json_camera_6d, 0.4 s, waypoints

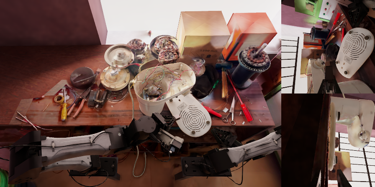R 374 190 866, -76 -59 28, -8 -33 -94, 27. L 124 104 673, 81 -25 53, -16 78 61, 12. Camera 858, -2 -50 -87
{"right": {"position": [0.374, 0.190, 0.866], "rotation": [-0.651, 0.732, -0.203, -0.082, -0.333, -0.939], "gripper": 0.027}, "left": {"position": [0.124, 0.104, 0.673], "rotation": [0.564, 0.579, -0.589, -0.159, 0.776, 0.611], "gripper": 0.012}}

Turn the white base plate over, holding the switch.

{"right": {"position": [0.373, 0.189, 0.866], "rotation": [-0.660, 0.719, -0.218, -0.065, -0.343, -0.937], "gripper": 0.026}, "left": {"position": [0.115, 0.108, 0.671], "rotation": [0.498, 0.748, -0.440, -0.284, 0.619, 0.732], "gripper": 0.000}}
